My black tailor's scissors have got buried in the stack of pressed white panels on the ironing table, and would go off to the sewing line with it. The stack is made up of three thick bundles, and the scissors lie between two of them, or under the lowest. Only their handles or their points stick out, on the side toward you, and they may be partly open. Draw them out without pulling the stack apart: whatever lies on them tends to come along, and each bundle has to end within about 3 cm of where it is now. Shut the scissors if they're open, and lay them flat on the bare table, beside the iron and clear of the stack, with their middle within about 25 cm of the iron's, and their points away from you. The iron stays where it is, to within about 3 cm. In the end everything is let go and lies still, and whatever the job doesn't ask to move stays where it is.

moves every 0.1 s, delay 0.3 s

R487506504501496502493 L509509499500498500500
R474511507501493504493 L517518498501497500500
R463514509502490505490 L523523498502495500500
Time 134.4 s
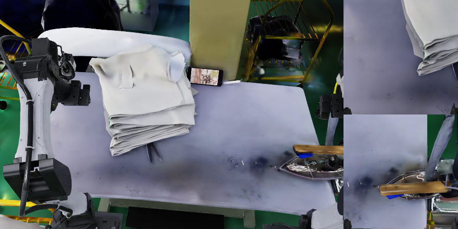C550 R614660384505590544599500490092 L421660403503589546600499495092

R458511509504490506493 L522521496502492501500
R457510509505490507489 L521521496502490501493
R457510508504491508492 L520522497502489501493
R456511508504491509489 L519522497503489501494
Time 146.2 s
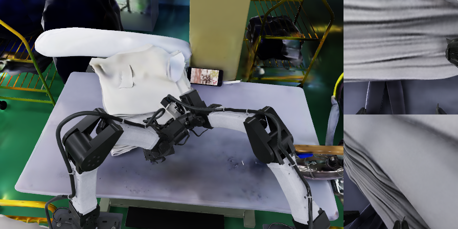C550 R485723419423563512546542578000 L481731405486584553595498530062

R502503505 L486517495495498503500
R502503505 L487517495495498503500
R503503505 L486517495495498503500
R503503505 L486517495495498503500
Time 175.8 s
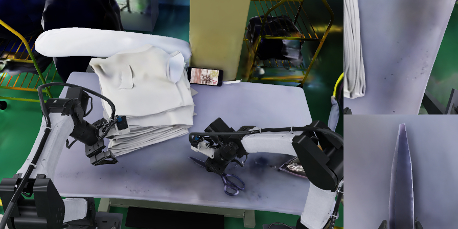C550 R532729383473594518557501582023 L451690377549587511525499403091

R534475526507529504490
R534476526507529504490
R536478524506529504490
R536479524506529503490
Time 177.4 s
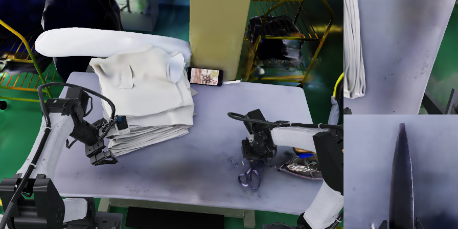C550 R570730395502595530600499498023 L451690377549587511525499403091

R510499512505505500490
R508497512505504500490
R508498511504503500490
R509500510503503500490
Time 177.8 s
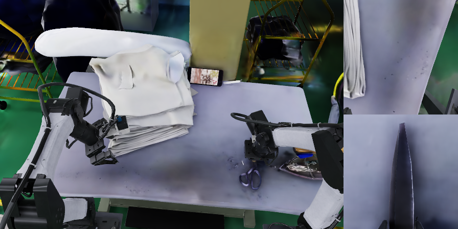C550 R572732396503595531600499493023 L451690377549587511525499403091

R509501508503503500490
R509501508502503499490
R509501507502503499490
R509501507502503499490
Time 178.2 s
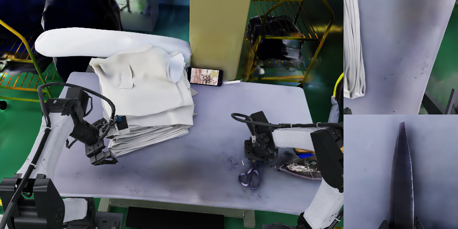C550 R572733397502594533600500492023 L451690377549587511525499403091

R509501507502503499490
R509501507502503499490
R509501507502503499490
R509501507502503499490
R509501507502503499490
R509501507502503499490
R509501507502503499490
R509501507502503499490
R509501507502503499490
R509501507502503499490
R505501504501501499540
R500500501500500500540
R501493501502500500533
R505485502504501500506
R505473504508501501500
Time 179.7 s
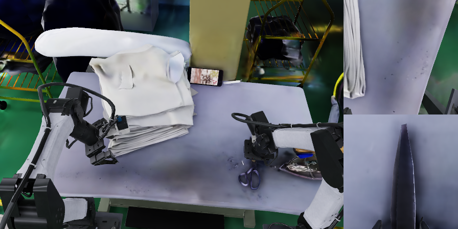C550 R571733397501594534600502493046 L451690377549587511525499403091

R504461507513501503500
R502446512518501505500
R502439513520502506500
R501439505511502502509
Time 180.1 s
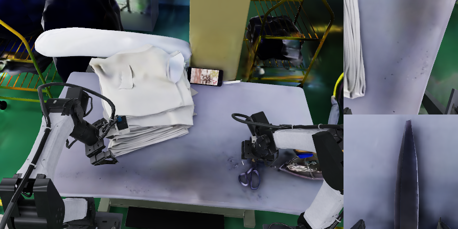C550 R571730396499593536600503493065 L451690377549587511525499403091

R500442495501503498509
R497437498499504497513
R491427505502503498509
R492426504503504498513
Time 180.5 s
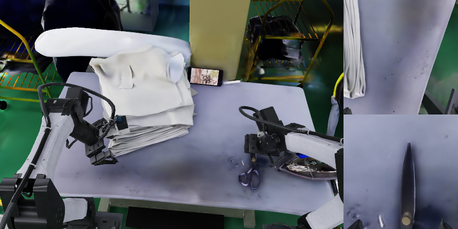C550 R572717393499592539600504493074 L451690377549587511525499403091

R493428502502504498510
R495447506505504499505
R497468512507504500500
R501483510506503500500
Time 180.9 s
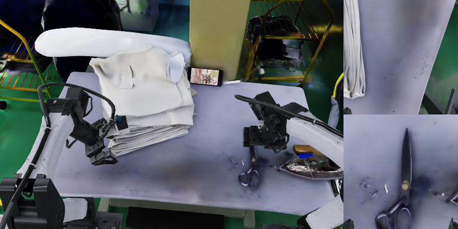C550 R570701389503595530600499492089 L451690377549587511525499403091

R502486508505502500500
R502484508505502500500
R502484508505501500500
R502486507505501500500
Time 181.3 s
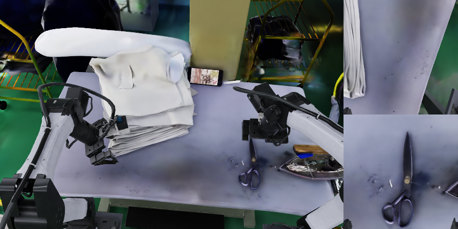C550 R568695389504595530600499490091 L451690377549587511525499403091

R502491505503501500500
R502494503
R501495502
R501498500
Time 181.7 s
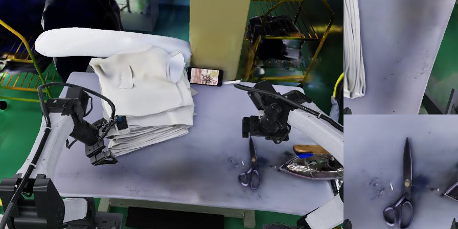C550 R568692391505594533599499489091 L451690377549587511525499403091

hold
hold
hold
hold
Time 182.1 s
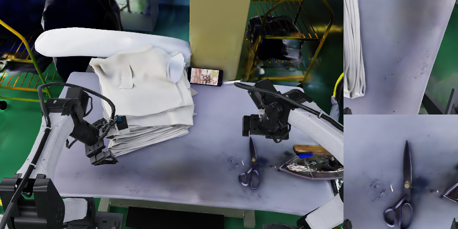C550 R568691391505594534599499489091 L451690377549587511525499403091

hold
hold
hold
hold
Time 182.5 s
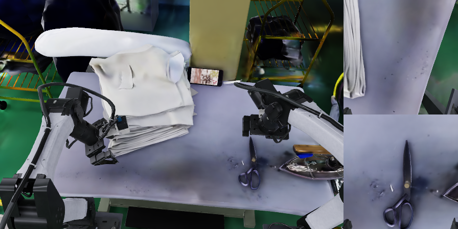C550 R568691391505594534599499489091 L451690377549587511525499403091

hold
hold
hold
hold
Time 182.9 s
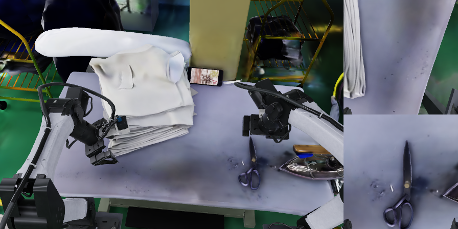C550 R568691391505594534599499489091 L451690377549587511525499403091

done
